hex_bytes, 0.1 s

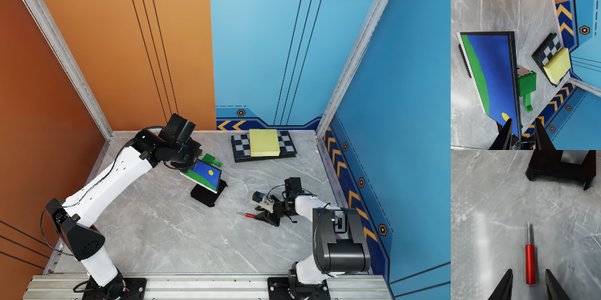R 124 847 382, -70 69 18, 27 2 96, 33. L -98 608 479, 33 80 49, 45 -60 66, 24. Camera 896, 0 77 64, 100 0 0

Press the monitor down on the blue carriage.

7EC7FA8067FD88B8249FA800800800800800800BC7
